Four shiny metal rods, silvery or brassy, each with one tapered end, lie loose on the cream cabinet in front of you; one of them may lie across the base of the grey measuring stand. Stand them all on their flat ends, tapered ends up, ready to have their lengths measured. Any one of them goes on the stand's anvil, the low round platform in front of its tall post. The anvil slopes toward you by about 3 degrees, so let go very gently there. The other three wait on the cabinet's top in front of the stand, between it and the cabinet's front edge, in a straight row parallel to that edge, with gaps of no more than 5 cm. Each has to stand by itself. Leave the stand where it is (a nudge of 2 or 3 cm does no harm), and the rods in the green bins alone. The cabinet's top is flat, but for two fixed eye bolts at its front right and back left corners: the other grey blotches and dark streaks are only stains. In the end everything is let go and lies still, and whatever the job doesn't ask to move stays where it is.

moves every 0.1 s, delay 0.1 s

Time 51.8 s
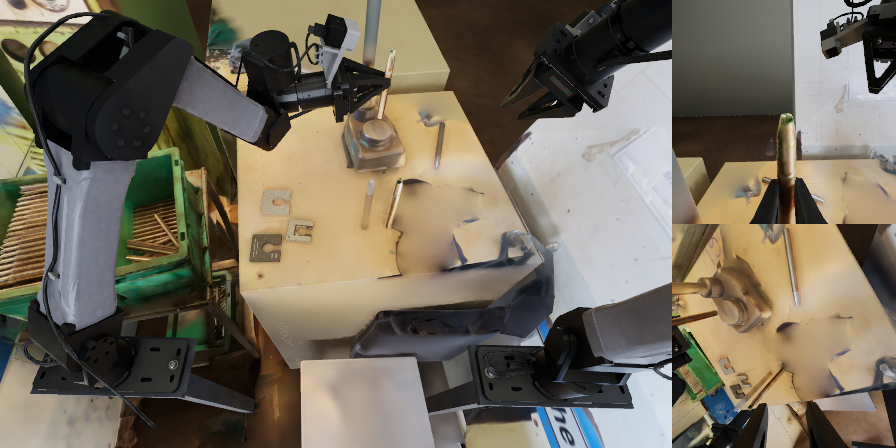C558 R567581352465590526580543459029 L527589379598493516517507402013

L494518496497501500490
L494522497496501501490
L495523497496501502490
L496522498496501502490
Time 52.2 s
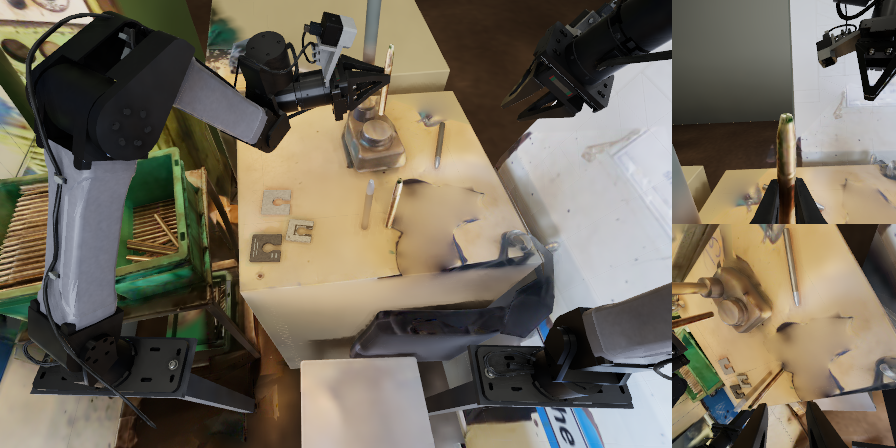C558 R567581352465590526580543459029 L526588378598490516517507402013

L497517499497501502490
L499508499
hold
hold
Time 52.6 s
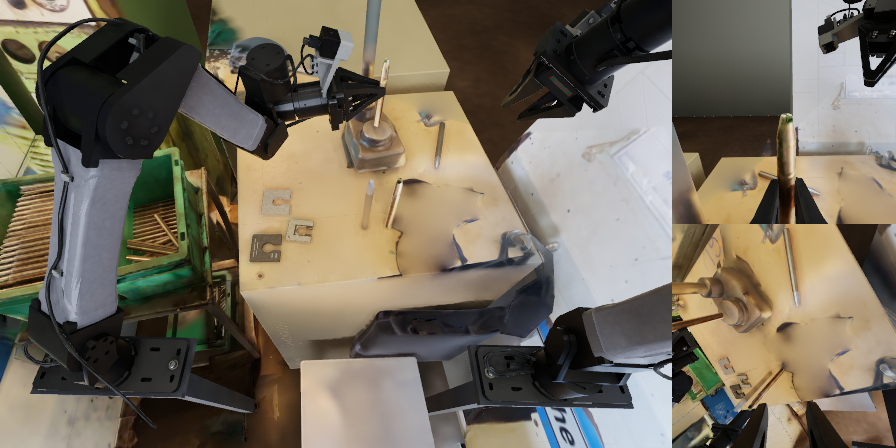C558 R567581352465590526580543459029 L525593378599493515516504401013

hold
L500502500
L500505500
L500508500
L500509500
L500511500
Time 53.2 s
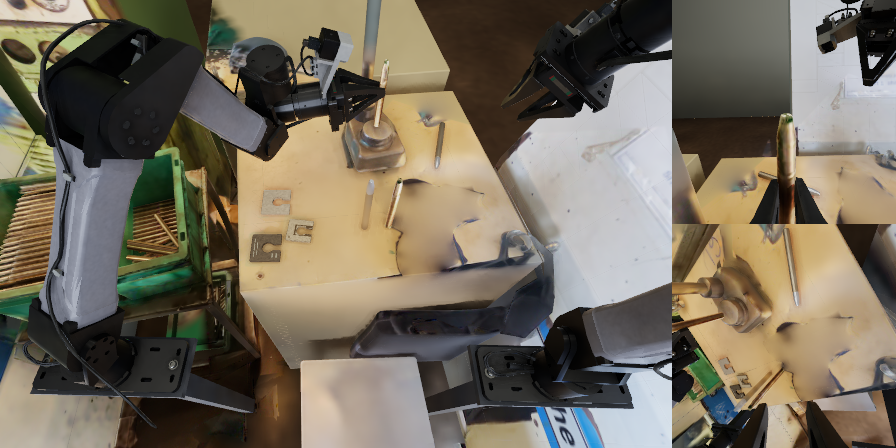C558 R567581352465590526580543459029 L525594378599492515515505401013

L500510500
L500509500
L500506500
L500504500
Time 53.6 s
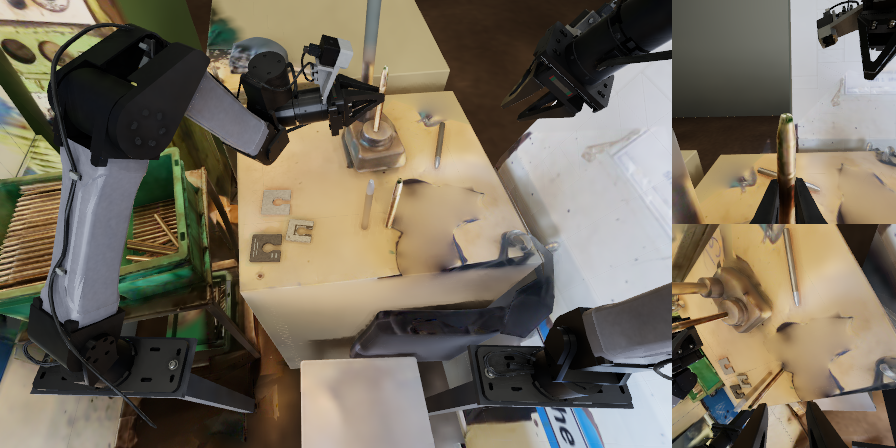C558 R567581352465590526580543459029 L525596378599492515515505401013

L500503500
L500503500
L500503500
L500503500
L500503500
L500503500
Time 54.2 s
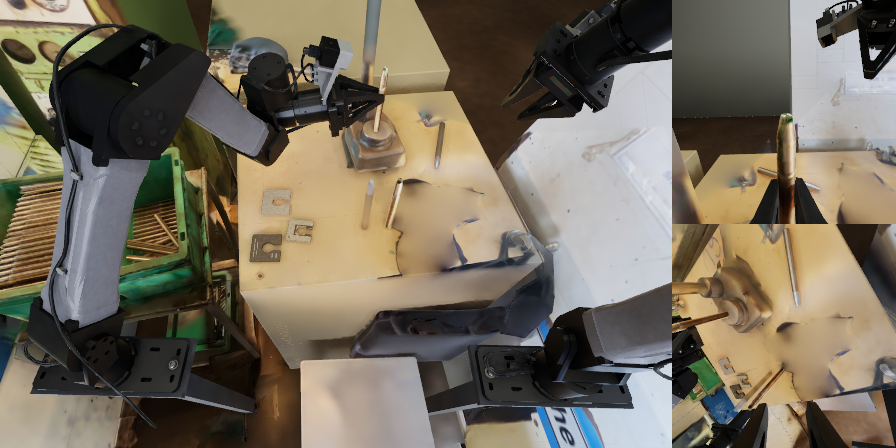C558 R567581352465590526580543459029 L525596378599492515515505401013

L500502501
L500502500
L500502501
L500502501
L500502501
L500502501
L500502501
L500502501
L500502500
L500502500
L500502501
hold
L500502500
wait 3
R499506505502500496500 L500502500499500500514
R497511510504499493500 L500502500499500500507
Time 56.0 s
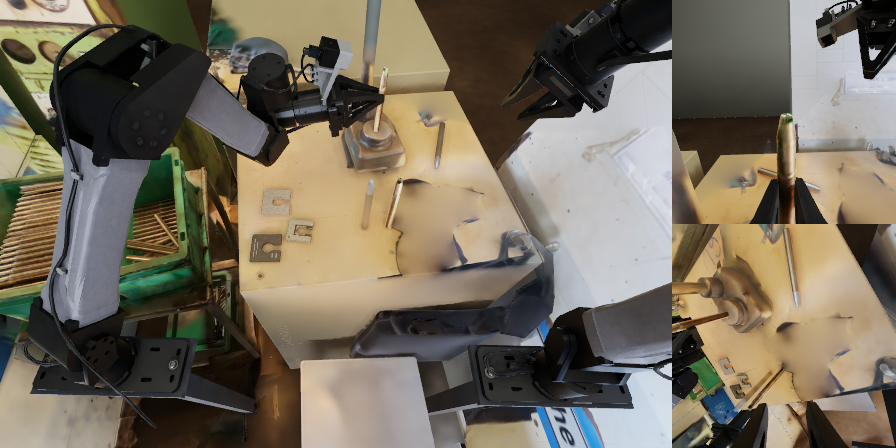C558 R567581352465590526580543459029 L525596378599492515515505401013

R496521519508499488500 L499501500499500500516
R495527527511500484500 L498499500500500500508
R496531536515501481500 L494496499500500500506
R498531543519502479500 L491495498
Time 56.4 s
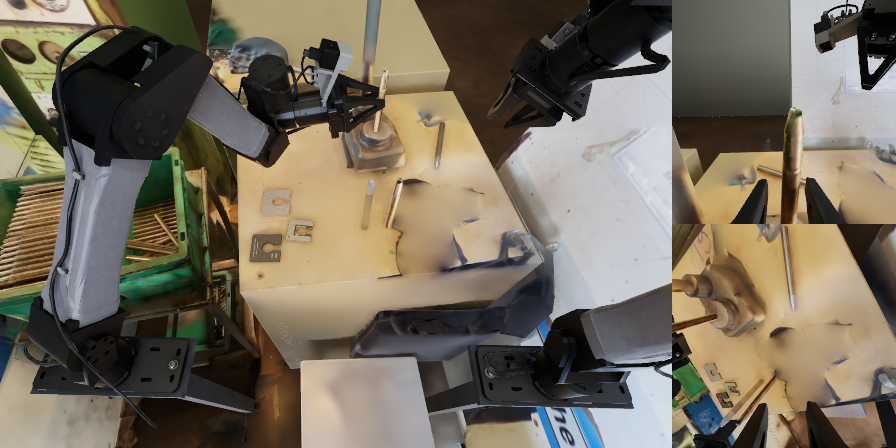C558 R564587353472592527585536463029 L525598378599492515515505401029

R501523538517503483500 L492494498
R502523540518503483505 L487487496
R501523543520504482505 L483482494502501498500
R500522538518503484500 L484479493503502498500
